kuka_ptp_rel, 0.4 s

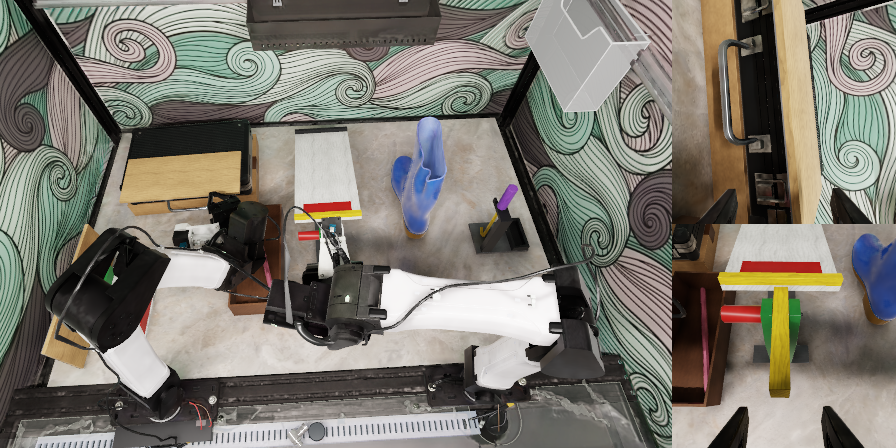R joints 79 87 77 -67 46 72, 173 -32 219, 74 1 -67, 2 -100 2, 45. L joints -34 101 38 33 -62 -103, 387 224 119, 82 51 -24, 33 -8 94, 56. Camera -124 -23 853, 52 -2 -85, -5 -100 -1

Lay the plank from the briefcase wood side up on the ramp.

R: GRIP(45.3)
L: PTP_REL {A1 -0.08, A2 0.27, A3 0.18, A4 0.18, A5 -0.27, A6 -0.10}
